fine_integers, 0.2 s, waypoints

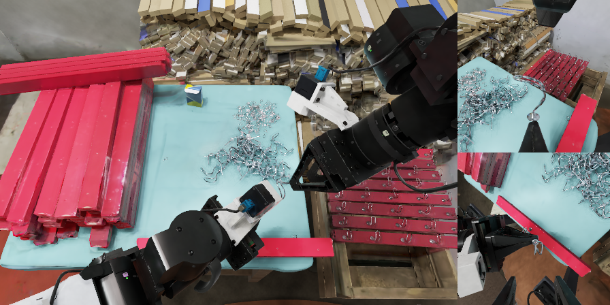R 210 -102 215, -7 53 -85, 47 -73 -50, 41. L 193 -47 127, 58 -71 -40, -80 -59 -10, 1. Camera 56 5 569, 48 1 -88, 1 -100 0
21013,-10189,21455,-25019,-6469,-854,4142,19341,-4661,12719,20466,-11093,14083,72

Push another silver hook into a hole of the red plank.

21146,-10008,21306,-24985,-6501,-889,4240,19160,-5032,13523,19933,-11051,14436,0
